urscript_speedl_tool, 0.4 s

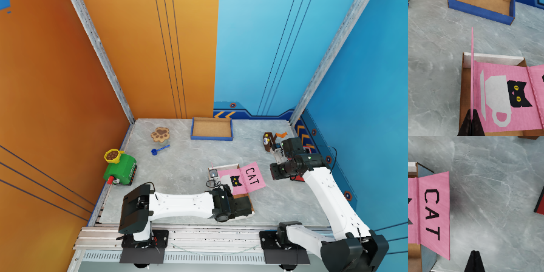R 321 697 360, -5 94 34, 99 0 16, 0. L 52 713 304, -2 61 79, 98 -16 15, 1. Camera 882, 0 77 64, 100 0 0

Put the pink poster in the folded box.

speedl(in_tool([0.000, 0.000, 0.000, 0.00, 0.00, 0.00]), a=5) # right
rq_move(255) # right
speedl(in_tool([-0.058, -0.001, 0.047, 0.03, -0.01, 0.05]), a=5) # left
rq_move(255) # left
